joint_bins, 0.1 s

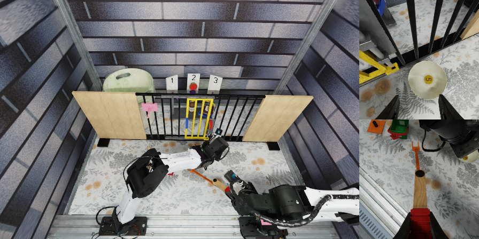R joints 91 45 51 -69 32 41, 87 -133 189, 50 39 -77, 66 -75 5, 23. L joints -58 117 83 -11 -25 -21, 345 -118 99, 70 -33 -64, -45 -89 -3, 52. Camera -128 70 886, 64 -1 -77, 0 -100 1

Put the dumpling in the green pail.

128 128 128 128 128 128 0 131 118 114 127 125 122 141
